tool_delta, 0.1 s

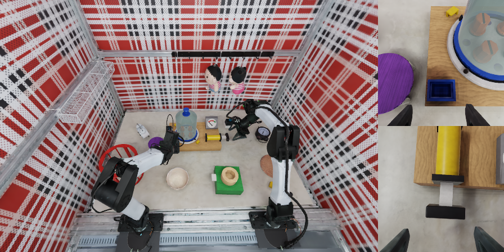R 269 732 583, -49 87 -4, -10 -2 99, 75. L -102 746 513, -2 70 72, 100 0 3, 61. Camera 837, 0 75 66, 100 -1 0

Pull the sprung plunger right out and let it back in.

R502503515498500505501 L498501516501499500501
